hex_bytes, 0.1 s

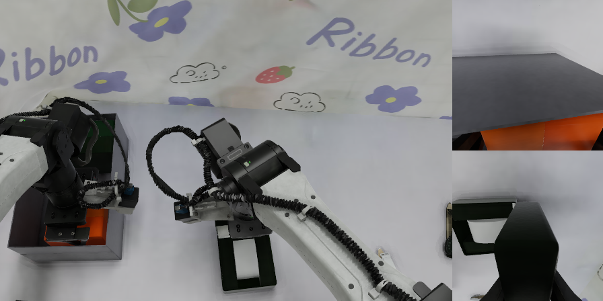R 34 695 223, 1 99 13, -11 -13 99, 39. L -262 738 226, 1 99 -17, 5 -17 -98, 89. Camera 826, 0 90 44, 100 0 0

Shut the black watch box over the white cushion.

80382681C79E7FE804C017F88307947DF7FD8000D1
